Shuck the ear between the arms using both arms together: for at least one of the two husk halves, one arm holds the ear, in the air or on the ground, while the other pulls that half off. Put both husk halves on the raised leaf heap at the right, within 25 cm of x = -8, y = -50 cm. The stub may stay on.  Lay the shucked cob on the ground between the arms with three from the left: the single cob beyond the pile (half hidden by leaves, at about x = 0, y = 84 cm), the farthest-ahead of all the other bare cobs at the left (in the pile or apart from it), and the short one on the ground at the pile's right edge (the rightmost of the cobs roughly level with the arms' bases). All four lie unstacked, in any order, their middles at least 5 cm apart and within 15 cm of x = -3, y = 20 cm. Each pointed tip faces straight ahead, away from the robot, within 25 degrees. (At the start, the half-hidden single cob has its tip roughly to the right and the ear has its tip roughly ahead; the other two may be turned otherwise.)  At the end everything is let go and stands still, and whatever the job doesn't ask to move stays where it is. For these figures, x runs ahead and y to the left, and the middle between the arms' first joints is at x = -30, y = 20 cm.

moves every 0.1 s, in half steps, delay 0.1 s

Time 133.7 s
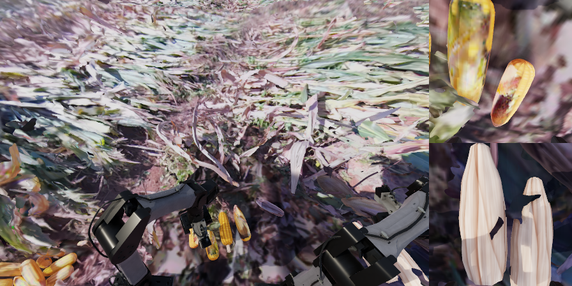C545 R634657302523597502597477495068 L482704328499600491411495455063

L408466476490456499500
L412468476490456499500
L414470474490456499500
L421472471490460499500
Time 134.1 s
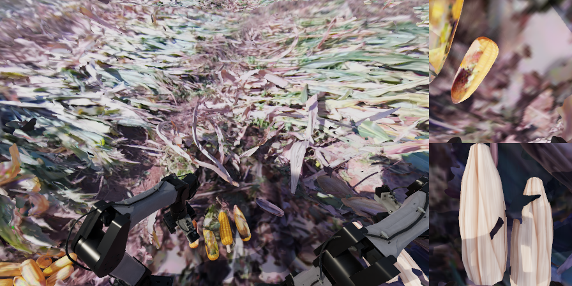C545 R634657302523597502597477495068 L467699327499599489423492437063

L431476472490464499500
L443480471490470497500
L464490476492480497500
L472492477492484497500
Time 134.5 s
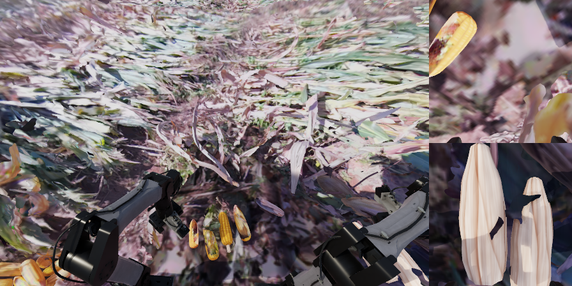C545 R634657302523597502597477495068 L456695326500599486436489424063

L476492479494486495500
L472490483496486496500
L476490483498488496500
L482490484498490496500
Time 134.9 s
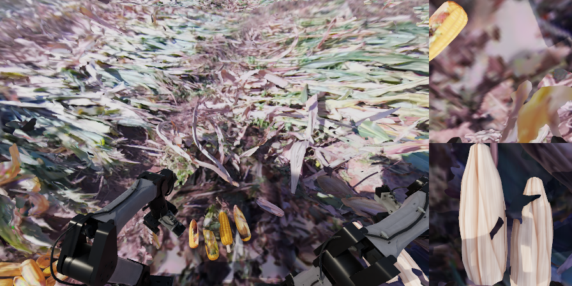C545 R634657302523597502597477495068 L452694325500599483442487420063

L481492486498492496500
L481492488498492496500
L481490488499492494500
L487492490501494494500
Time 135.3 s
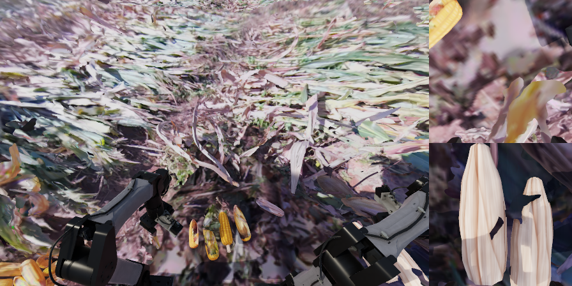C545 R634657302523597502597477495068 L449693324501598482446485417063

L493492491503498494500
L499494492503500494500
L501494494
L501496494
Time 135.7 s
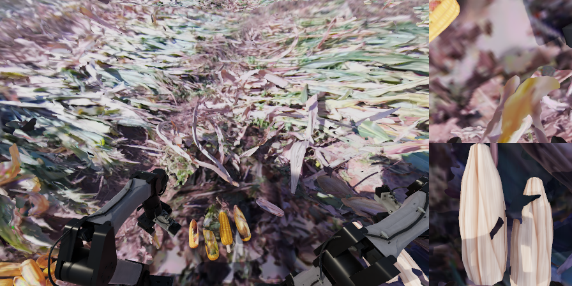C545 R634657302523597502597477495068 L448693324501598481447485417063

L501496494
L501496494
L501500492
L501502492
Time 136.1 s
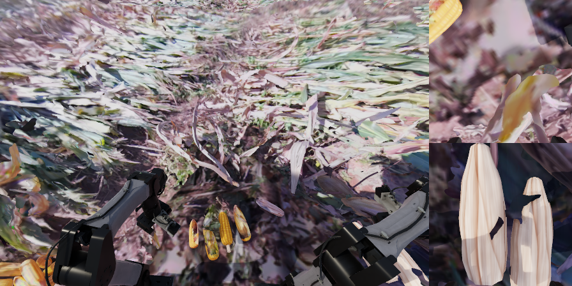C545 R634657302523597502597477495068 L448692324503599483447487416063

L501504494
hold
hold
hold
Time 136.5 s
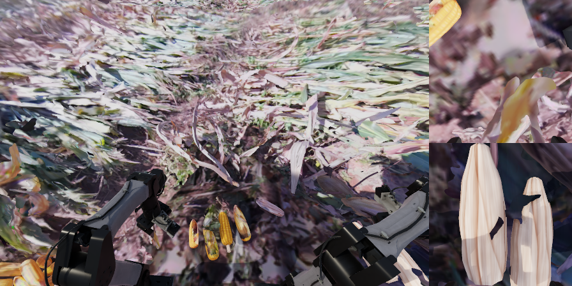C545 R634657302523597502597477495068 L448692323504598482446487417063

hold
hold
hold
hold
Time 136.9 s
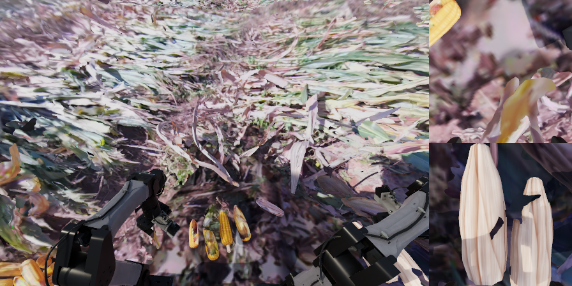C545 R634657302523597502597477495068 L448692323504598482446487417063

hold
hold
hold
hold
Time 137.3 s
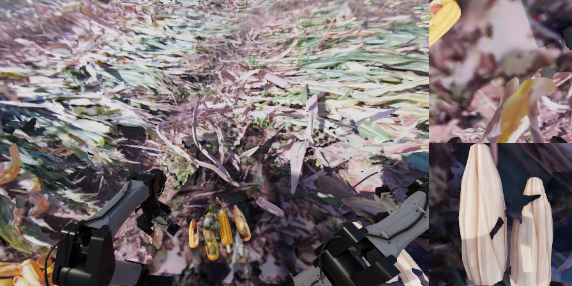C545 R634657302523597502597477495068 L448692323504598482446487417063

hold
hold
hold
hold
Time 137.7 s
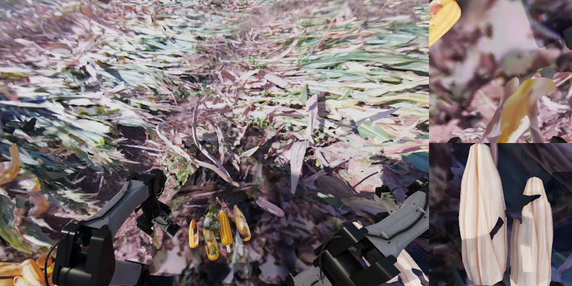C545 R634657302523597502597477495068 L448692323504598482446487417063

done
